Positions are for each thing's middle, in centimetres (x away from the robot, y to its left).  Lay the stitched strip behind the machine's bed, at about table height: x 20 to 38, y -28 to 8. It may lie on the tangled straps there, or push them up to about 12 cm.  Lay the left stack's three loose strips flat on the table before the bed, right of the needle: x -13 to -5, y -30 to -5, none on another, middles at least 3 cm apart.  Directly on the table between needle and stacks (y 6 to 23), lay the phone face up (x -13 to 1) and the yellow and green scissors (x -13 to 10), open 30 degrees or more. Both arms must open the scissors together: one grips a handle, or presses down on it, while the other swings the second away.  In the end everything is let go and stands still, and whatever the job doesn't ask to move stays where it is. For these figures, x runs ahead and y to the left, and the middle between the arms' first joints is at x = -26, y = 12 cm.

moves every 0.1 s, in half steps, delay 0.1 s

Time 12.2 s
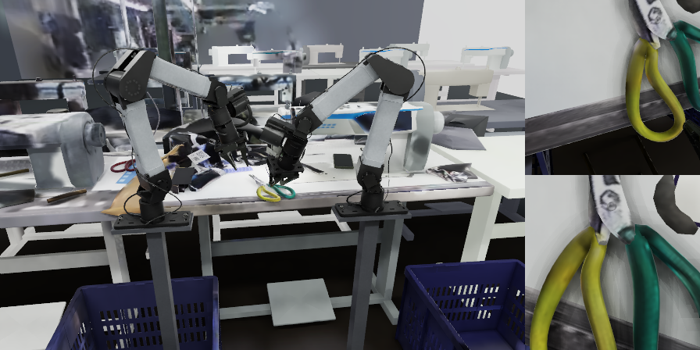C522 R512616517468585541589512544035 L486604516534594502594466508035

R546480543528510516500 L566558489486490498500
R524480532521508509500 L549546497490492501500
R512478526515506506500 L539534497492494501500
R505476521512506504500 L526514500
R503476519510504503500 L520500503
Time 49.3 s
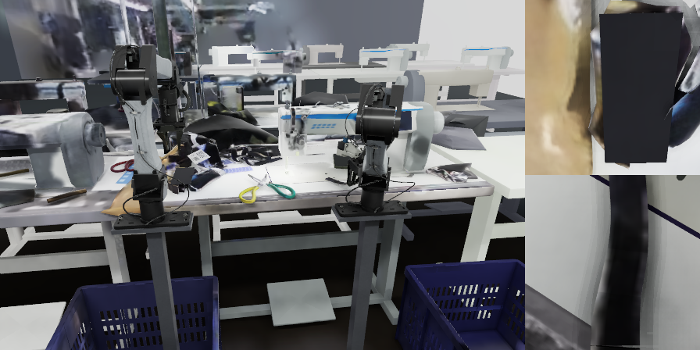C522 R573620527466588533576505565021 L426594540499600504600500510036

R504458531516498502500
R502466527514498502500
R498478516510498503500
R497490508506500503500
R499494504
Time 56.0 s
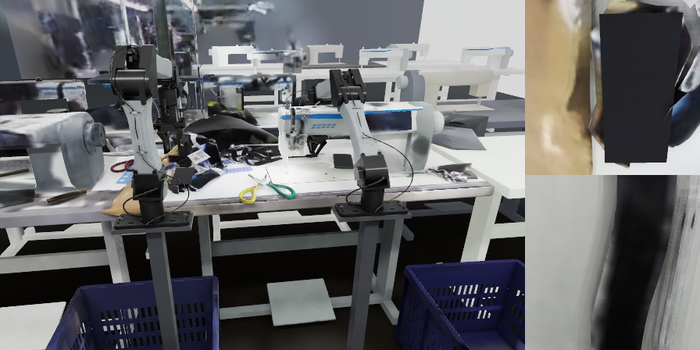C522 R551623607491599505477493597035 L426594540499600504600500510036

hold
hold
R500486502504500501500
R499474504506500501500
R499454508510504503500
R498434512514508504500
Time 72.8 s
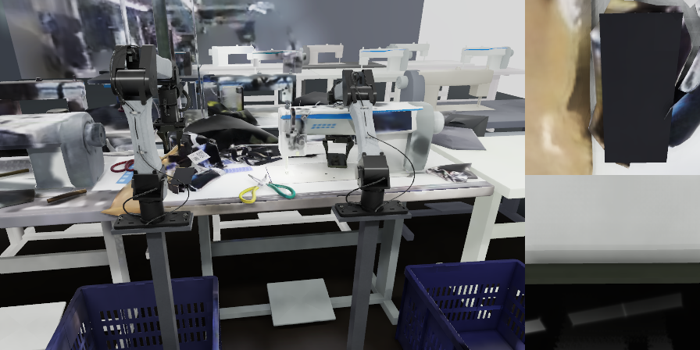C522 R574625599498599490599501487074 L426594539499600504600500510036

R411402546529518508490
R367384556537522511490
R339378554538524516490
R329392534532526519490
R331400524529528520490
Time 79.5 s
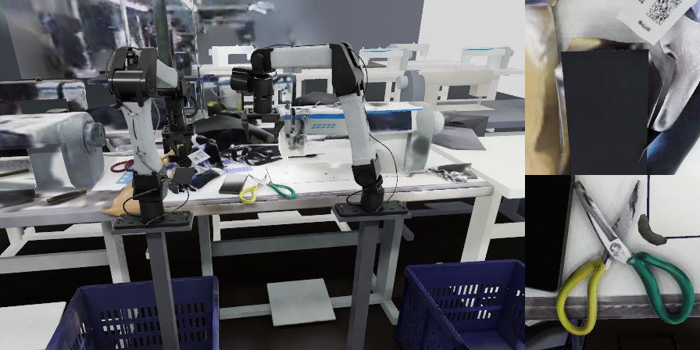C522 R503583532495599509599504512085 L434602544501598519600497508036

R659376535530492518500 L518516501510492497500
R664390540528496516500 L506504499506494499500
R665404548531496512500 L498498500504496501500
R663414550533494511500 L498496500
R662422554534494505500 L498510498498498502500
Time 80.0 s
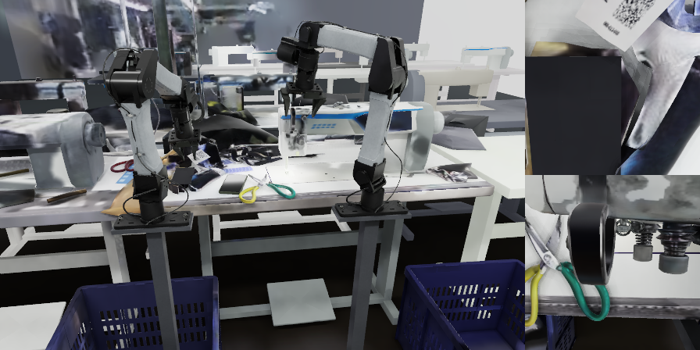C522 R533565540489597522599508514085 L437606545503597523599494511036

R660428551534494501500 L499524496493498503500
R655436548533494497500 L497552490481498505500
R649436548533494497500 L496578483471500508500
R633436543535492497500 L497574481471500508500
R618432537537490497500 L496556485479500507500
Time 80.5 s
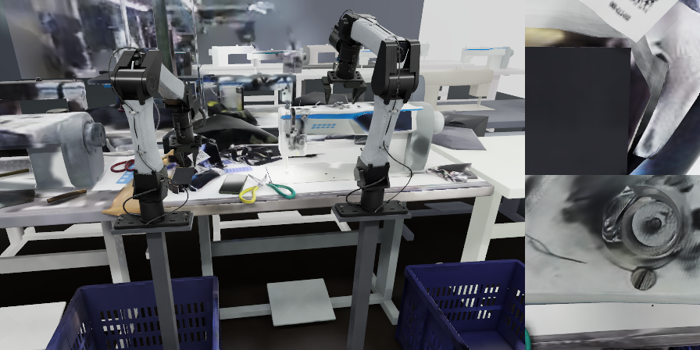C522 R567559554496594534600502508085 L437613543501599513599497512036

R581434526533488499500 L497534492487500504500
R552436518531488498500 L499526494491500505500
R521442507526488502500 L499518496493500503500
R508444499524492501500 L498514498
R501442496524496503500 L498510498
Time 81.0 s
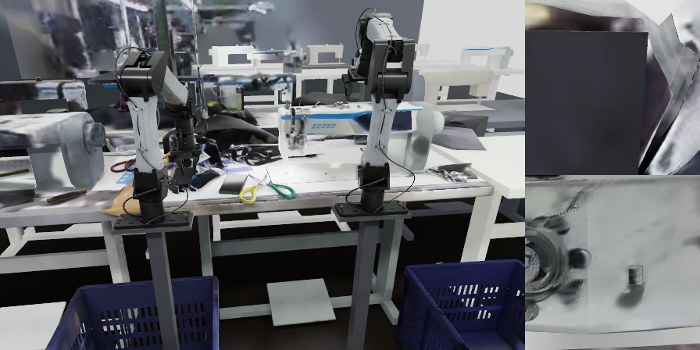C522 R582557560496592539599499512085 L437618542499600506599500512036

R503444494524500503500 L498510498
R503444494523502505500 L498510498
R503446494523504505500 L498510498498500502494
R501452492522502503500 L498508498498500502494
R499464492516502502500 L498508498
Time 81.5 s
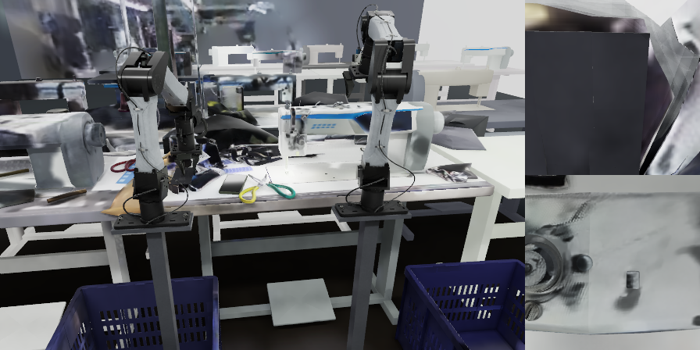C522 R582554560495590544599499513085 L437618542499600506599500512032

R501478494508502501500 L498506498
R500494500 L498506498
R502504500 L498504498
R502506500 L498504498498500502485
R502506500 L498504498498500502485
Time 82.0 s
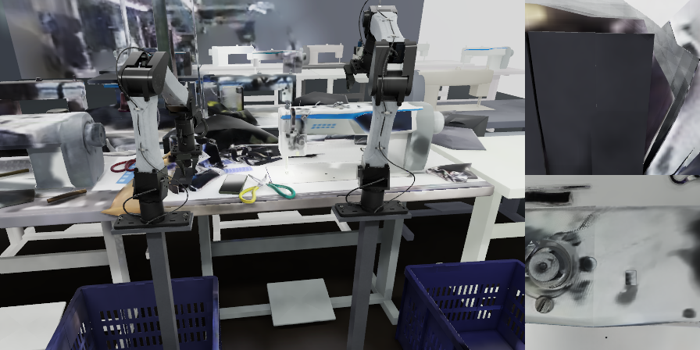C522 R582550559495587550599499513085 L437619542499600506599500512027

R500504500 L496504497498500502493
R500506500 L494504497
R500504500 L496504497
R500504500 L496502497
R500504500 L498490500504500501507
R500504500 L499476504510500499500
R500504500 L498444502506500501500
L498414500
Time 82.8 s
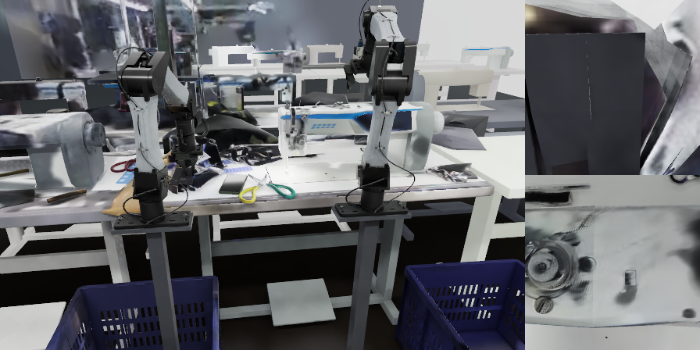C522 R582550559495587549599499513085 L437618541499600505599500512019

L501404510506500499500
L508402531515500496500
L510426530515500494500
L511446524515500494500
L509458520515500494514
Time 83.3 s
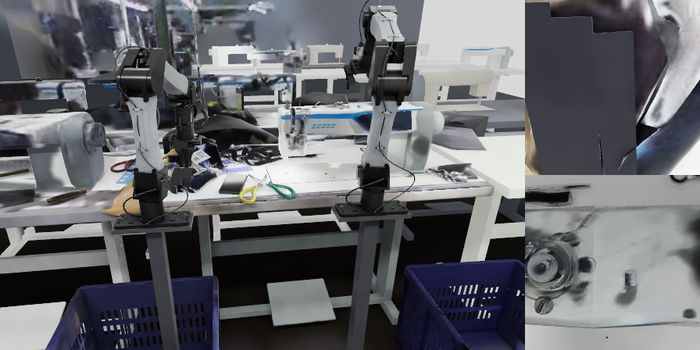C522 R582550559495587549599499513085 L436609540496600499599504512016

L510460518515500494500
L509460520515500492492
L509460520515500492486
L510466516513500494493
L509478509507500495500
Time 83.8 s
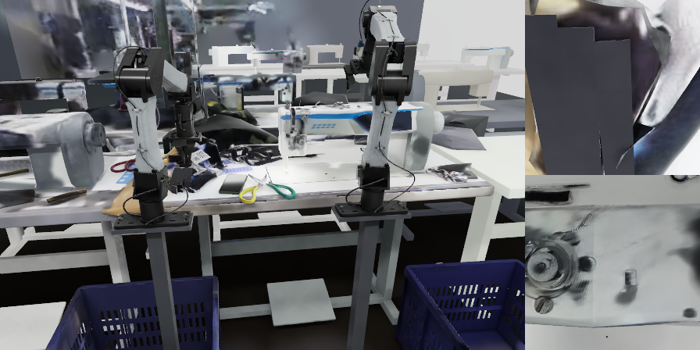C522 R582550559495587549599499513085 L436606541496600504599503512016

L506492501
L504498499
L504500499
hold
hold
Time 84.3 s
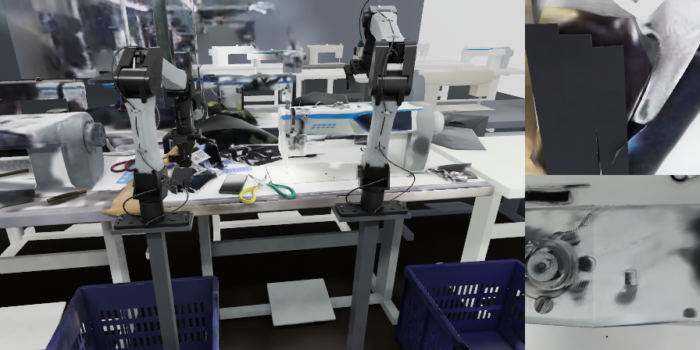C522 R582550559495587549599499513085 L436604542497600505599502512016

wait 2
L500514498502498498505
L501530496502496498505
L500560484500492498513
L500588470496488499511
L497582465490490503506
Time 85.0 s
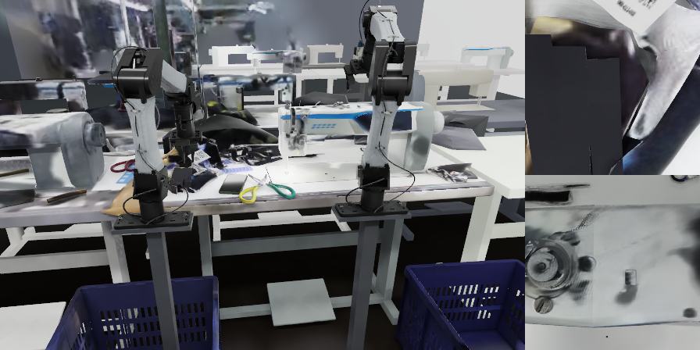C522 R582550559495587549599499513085 L437608543499600509599500515029

L497564467483494504500
L497548477483498504500
L497546477483500504500
L499538480488500502500
L499532482490500503500
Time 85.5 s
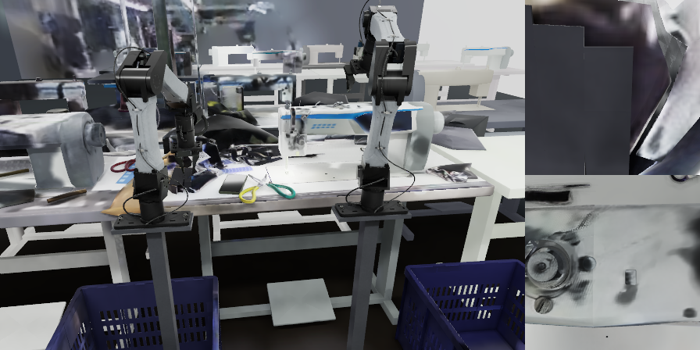C522 R582550559495587549599499513085 L437616540498600505598501519032

L499530482492500503500
L499530482492500503500
L499528482492500503500
L499528482490502503500
L498522484492502501500
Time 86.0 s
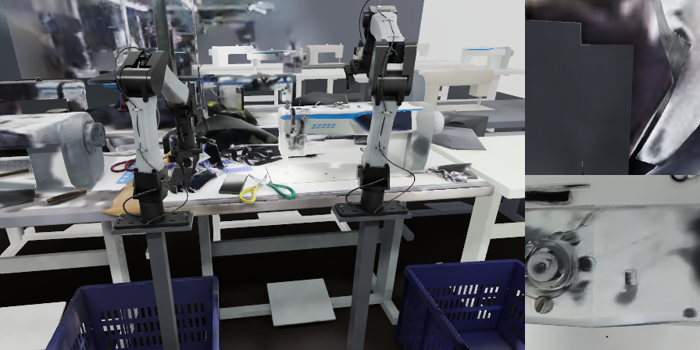C522 R582550559495587549599499513085 L437617539498600503598502519032

L497512492
L499508494
L499504496
L499504496
L499504496
L499504496
L499504496
L499502496
L498502498
L498502498
L498502498
L499502496
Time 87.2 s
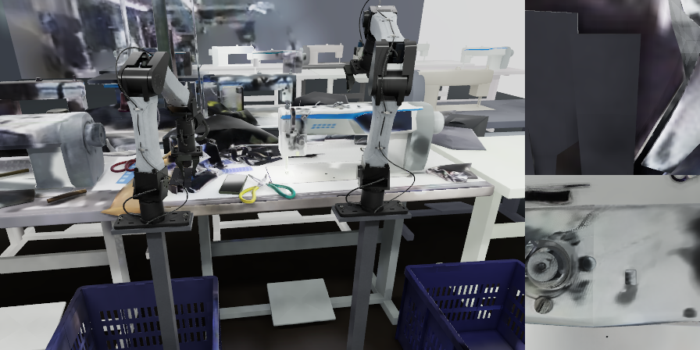C522 R582550559495587549599499513085 L437619538498600501598502518032

L499502496
hold
hold
L500502498500498500484
L500502498500500500484
L500502498498498502492
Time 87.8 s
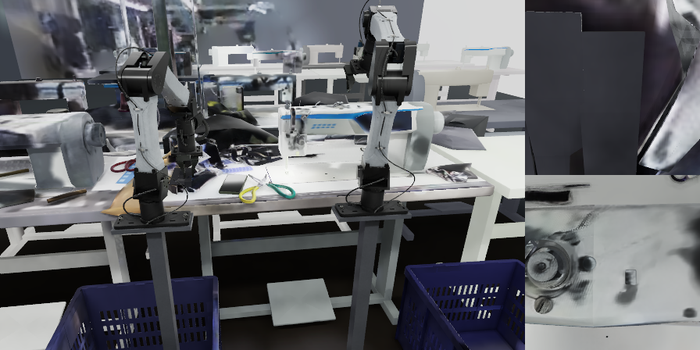C522 R582550559495587549599499513085 L437619538498600502598502518022

L498504498
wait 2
L499488504506498499500
L501476508510498497500
L499444504508498499500
L499414504504498501500
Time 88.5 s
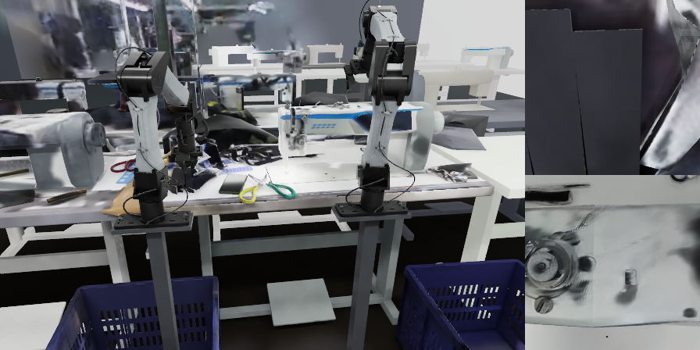C522 R582550559495587549599499513085 L437619537498600501598502518020

L502402514506498499500
L506400541516498498500
L506424541521498497500
L505444537521498497500
L504454531519498497500
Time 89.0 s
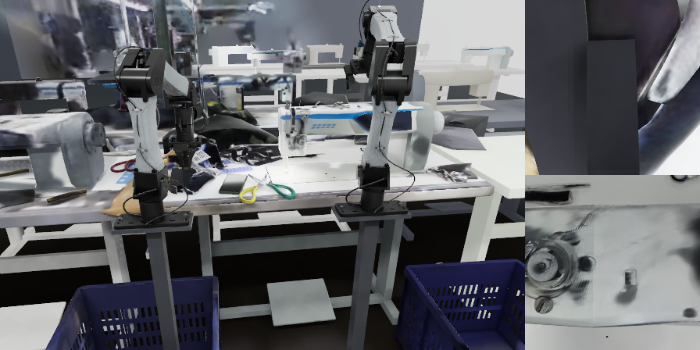C522 R582550559495587549599499513085 L436610534496600493598505518020

L506456531519500497500
L506456531519500497500
L506456531519500497500
L505462525516500498500
L502478514510500499500
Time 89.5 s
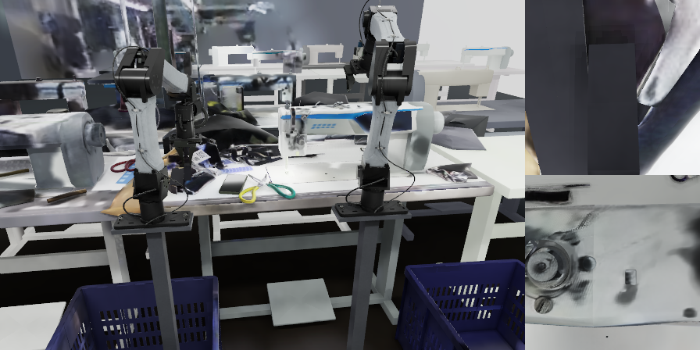C522 R582550559495587549599499513085 L437606537497600498598503518020

L499492506
hold
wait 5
L513500496500504500495
L527500494500510500507
L567498485500524502500
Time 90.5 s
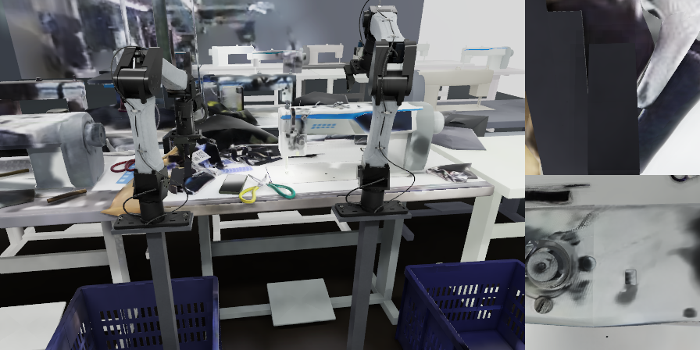C522 R582550559495587549599499513085 L438604538498600501599502517019

L598496478502534502500
L630494468504544501500
L643494462506548501500
L652494457508550499500
L652498455508550501500
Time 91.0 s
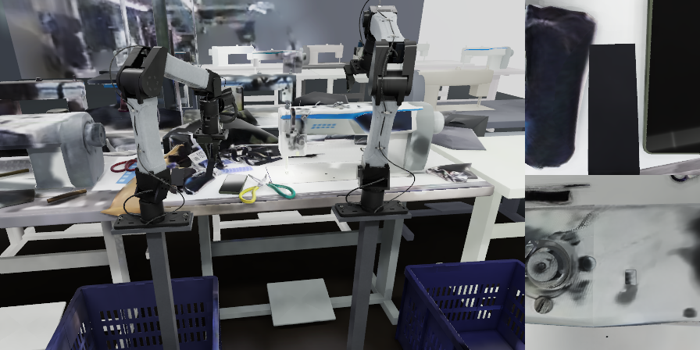C522 R582550559495587549599499513085 L462601532499600506599502484019

L650500455508548499500
L651498459510546497500
L654498466513544494500
L658498472515542492500
L660502483516540490500
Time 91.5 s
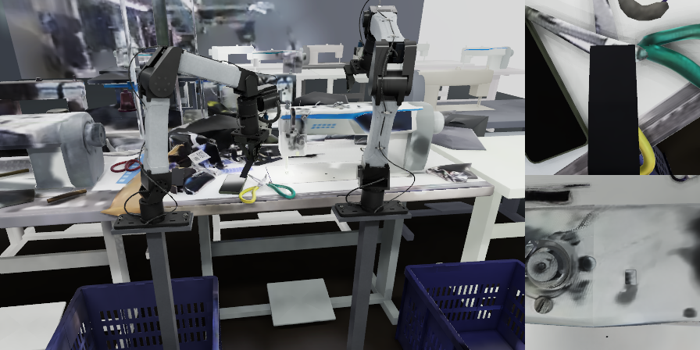C522 R582550559495587549599499513085 L496598523507599513586501449019

L661506491514540490500
L662510501514540488500
L663516507514542486500
L664522513516542484500
L663528515516542484500
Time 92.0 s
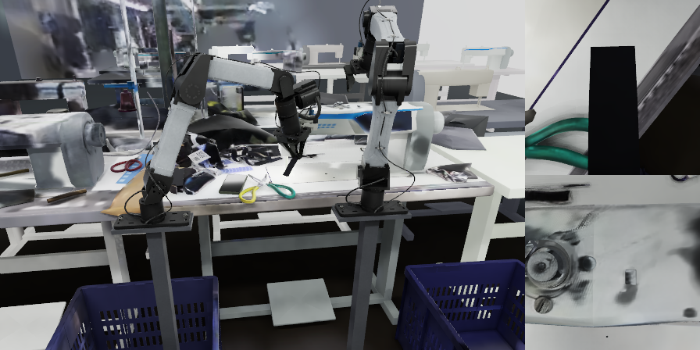C522 R582550559495587549599499513085 L531595522524595520570497429019

L661546517516542486500
L660562515516544486500
L640582510514542490500
L620594505511540492500
L577598497504532499500
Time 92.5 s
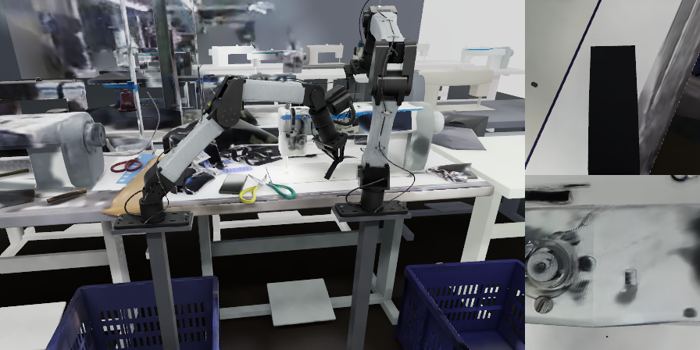C522 R582550559495587549599499513085 L564602528542587525552500415019

L546598490499524506500
L520590485497516510500
L510582485495512509500
L504578484494510511500
L504576484493508509500
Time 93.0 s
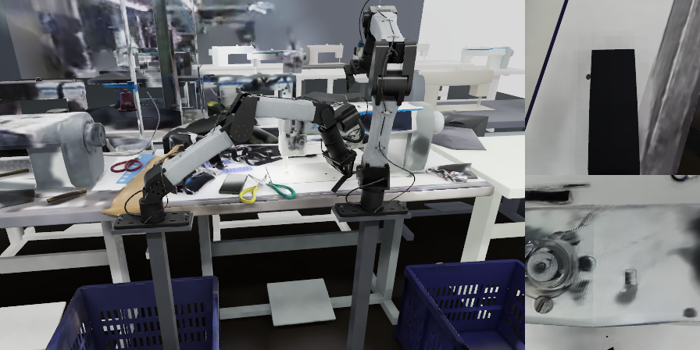C522 R582550559495587549599499513085 L570615529542588523544502410019

L504564484495508507500
L504550484495508505500
L504542484495508505500
L504540484495506505500
L504540484495506503500
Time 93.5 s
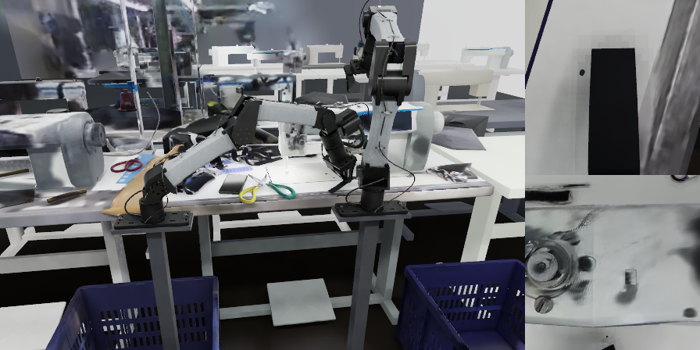C522 R582550559495587549599499513085 L571618529540589522543502410019

L502540484495506505500
L500538486495506505500
L497534490495504505500
L499516494
hold
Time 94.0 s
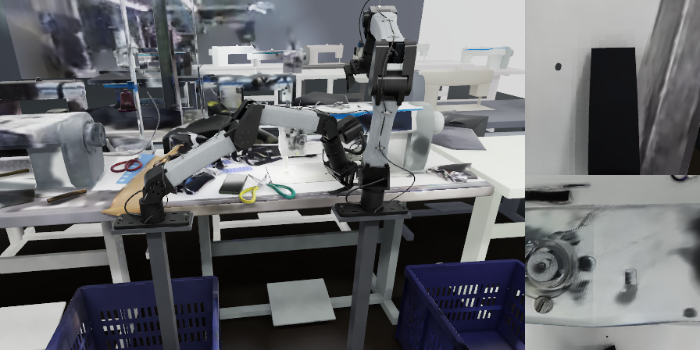C522 R582550559495587549599499513085 L571624527539590519541501409019

L500496500
L500496502
L500496502
L500496502
L500496502
L500496502
L500496502
L500496500
L500496502
L500496502500500500514
L500496502500500500511
L502494502500500498505
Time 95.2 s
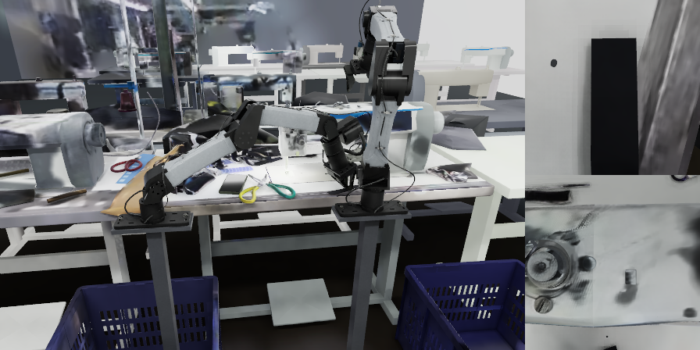C522 R582550559495587549599499513085 L571624527538591518541501409028

L504496503
L502496502
L502496502
L504484503503500496500
L506470501503500494500
L500448502503498492500
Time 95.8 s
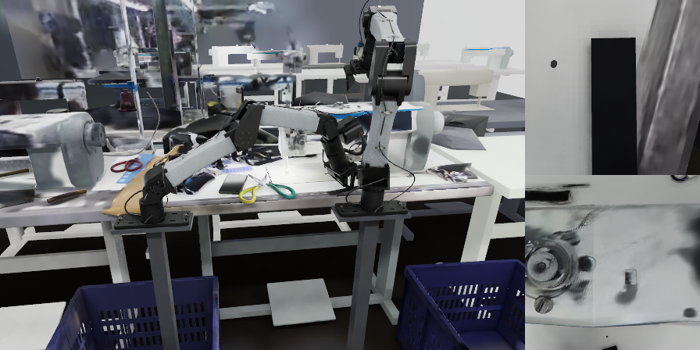C522 R582550559495587549599499513085 L571624527539590518541501409031

L496424501503496490500
L464396497501488492505
L433372490501480494505
L397368485496470497500
L375376486496462501500
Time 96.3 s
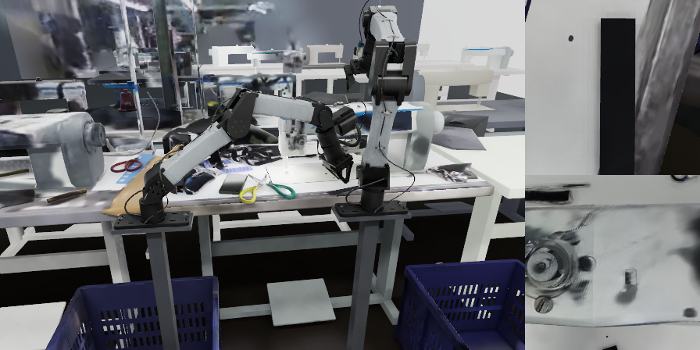C522 R582550559495587549599499513085 L564614525538591518544500410035

L354406489495458505500
L340436491494458511500
L330458502494456513500
L327468510494456511500
L325474519497454510500
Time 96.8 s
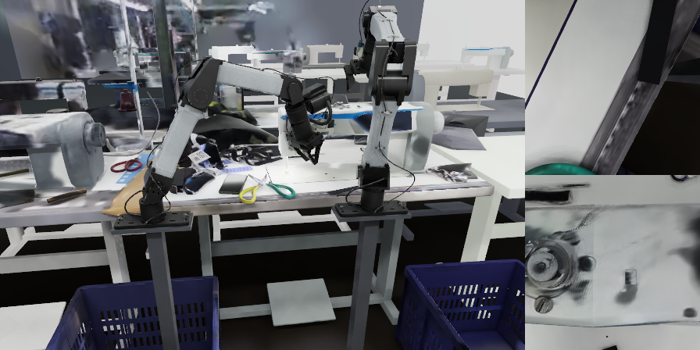C522 R582550559495587549599499513085 L535598520528594520561499421035

L325478523497452508500
L328488532495450505500
L327498538495450505500
L328506542495448505500
L330512542493448503500
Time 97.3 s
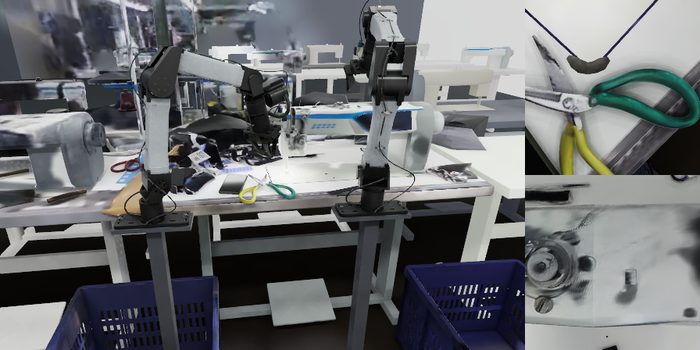C522 R582550559495587549599499513085 L501595526518596523581498442035

L334516543496448501500
L337520539496450501500
L339522536496450499500
L343522536498452498500
L344524530501454496500
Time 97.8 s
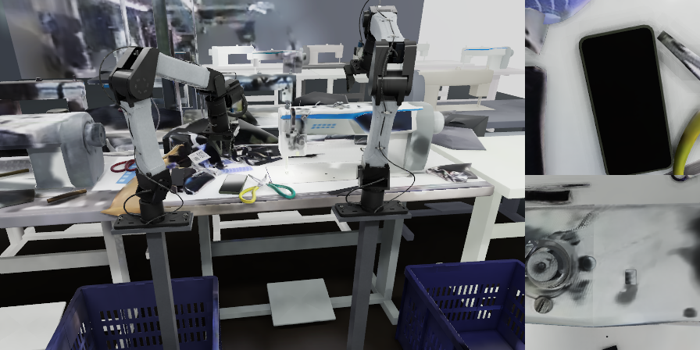C522 R582550559495587549599499513085 L467598536509596525597498476035

L345526526503456496500
L360524516502462498500
L375522510504468499500
L411518503504478501500
L440514495502486500500
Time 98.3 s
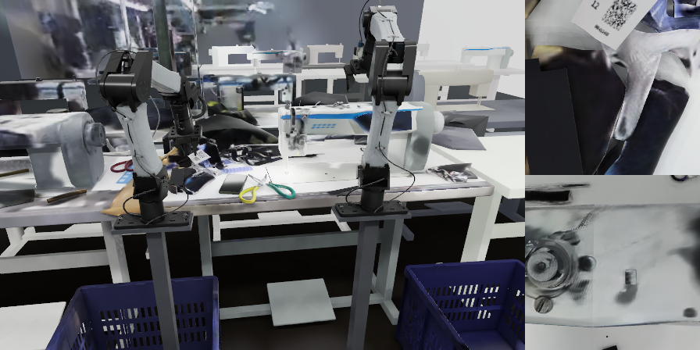C522 R582550559495587549599499513085 L437601544501595530600496509035

L471510492
L485508490
L493506489
L495506489
L493506489
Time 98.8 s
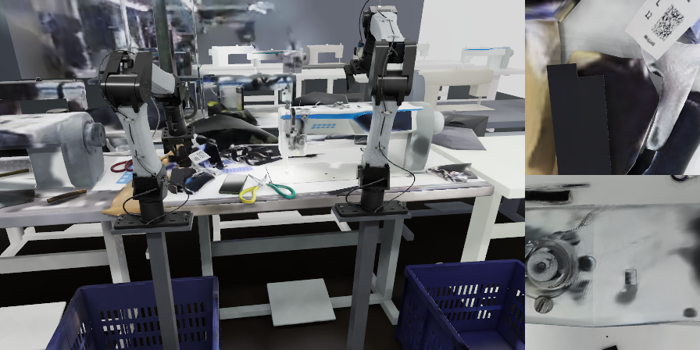C522 R582550559495587549599499513085 L432602544500595530599496512035

L495506491
L497504495
hold
hold
hold
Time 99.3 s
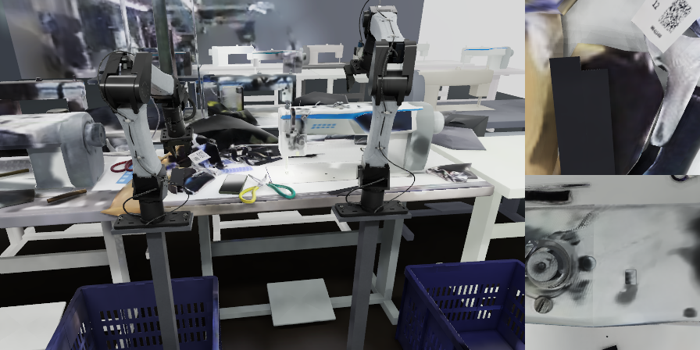C522 R582550559495587549599499513085 L431603543500595530599496513035

L498510498496498499500
L497520495490498501500
L493548489478494501500
L492574485465490501500
L493582481464490501500
L495572479465490501500
L498552484476492501500
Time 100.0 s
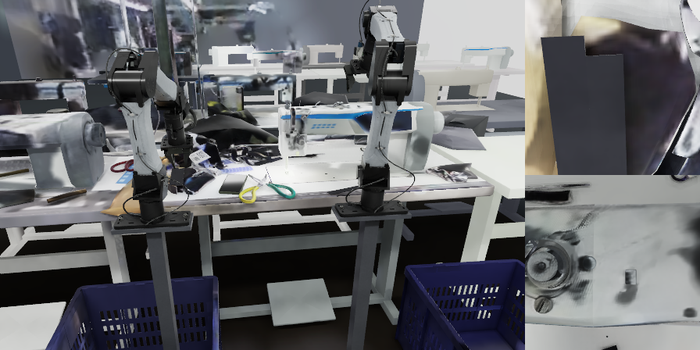C522 R582550559495587549599499513085 L430613541498599516599499516035

L500538488482494501500
L499526492486494500500
L499522492488494500500
L499516494492494501500
L501512496494496501500
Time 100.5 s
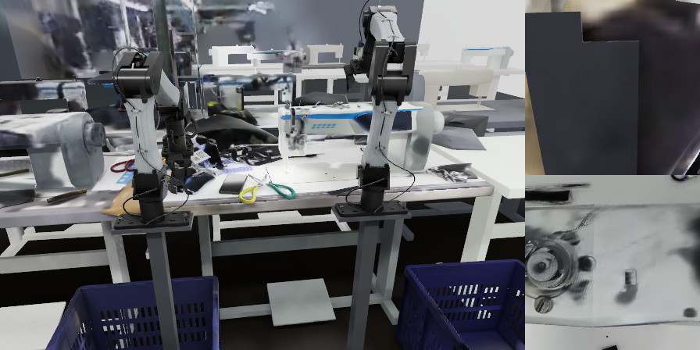C522 R582550559495587549599499513085 L429618539498600507599501517035

L501510496494496501500
L501510496494496501500
L501510496494496501500
L501510496494496499495
L500508498496496499495
L500506498
L500504498
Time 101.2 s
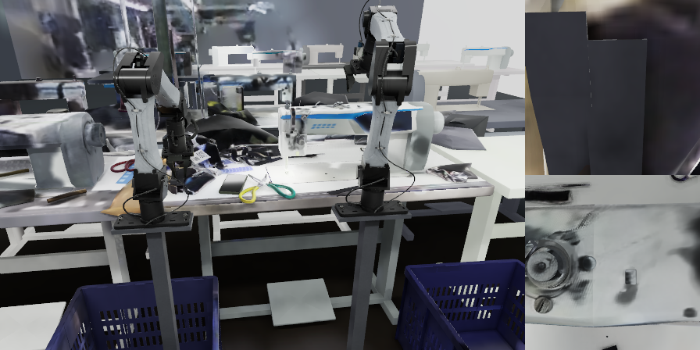C522 R582550559495587549599499513085 L429619539498600506598501518031

hold
hold
L500502498498500500485
L500502500498500500485
L500500500500500500493
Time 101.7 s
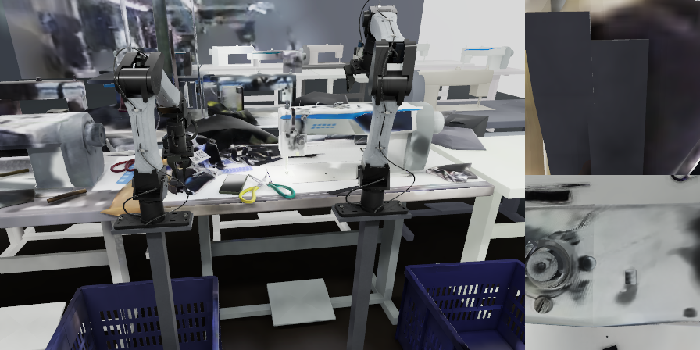C522 R582550559495587549599499513085 L430619539498600505598501519021

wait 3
L501486504506502499507
L501472508514502500500
L501442506510500499500
L500412502506500501500
L502406512506502499500
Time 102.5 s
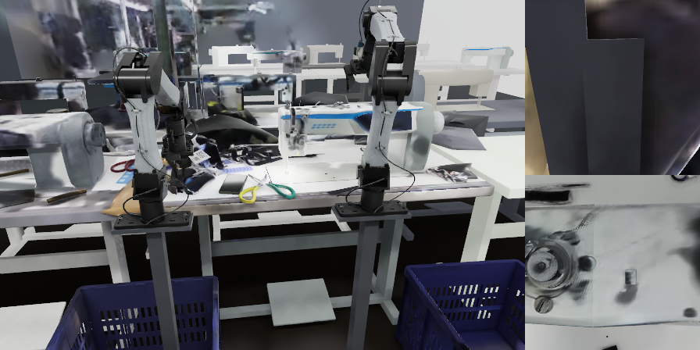C522 R582550559495587549599499513085 L429617537498600502598502519020

L502412527512502500500
L503442521512502500500
L502462516512502500500
L502472512512502500500
L502472512512502500500
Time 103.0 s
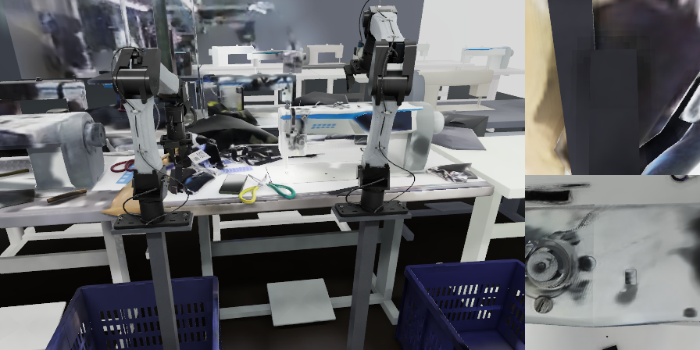C522 R582550559495587549599499513085 L429608538498600500598502520020

L502472512510502499500
L502472512510502499500
L502476512510502499500
L501486508506500499500
L499494504
hold
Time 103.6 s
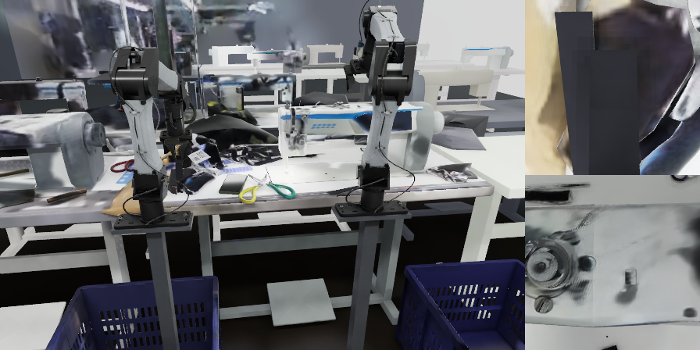C522 R582550559495587549599499513085 L430605539498600505598501520020

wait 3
L515500496500506500500
L527498492498510500500
L567492483496524501500
L598488478496534501500
L630482470498544500500
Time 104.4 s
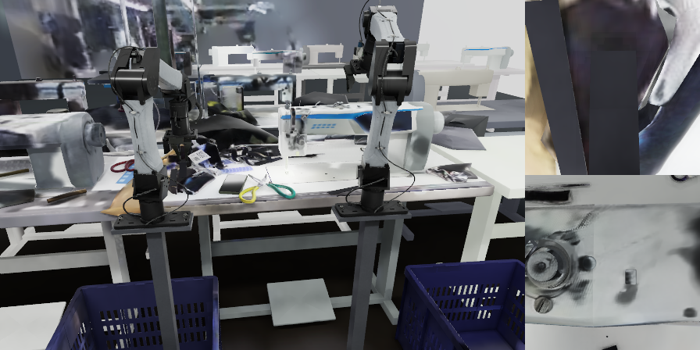C522 R582550559495587549599499513085 L436603537498600503600501510020

L643482464498546502500
L651482459498548502500
L652486457500548502500
L648492455500548500500
L648492453502548500500
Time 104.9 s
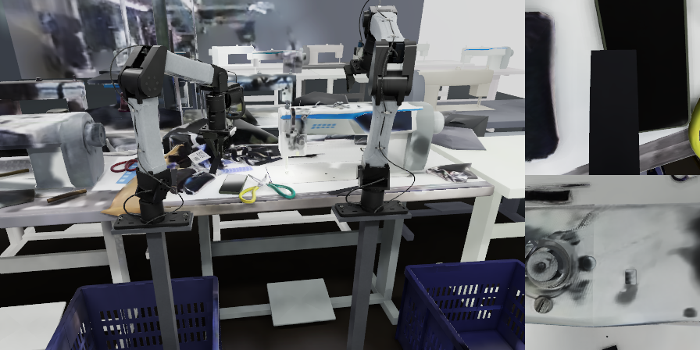C522 R582550559495587549599499513085 L469597529501600505595500470020

L650494457506546499500
L653496461508546499500
L654502471510544497500
L654506484513544496500
L652516499515542494500
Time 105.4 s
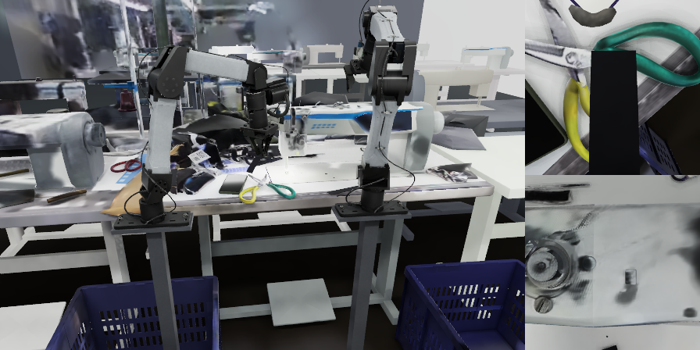C522 R582550559495587549599499513085 L503593520509599508579498438020

L656520512518540490500
L658530529518538488500
L656536537518538486500
L653554544518538486500
L649570544518540486500
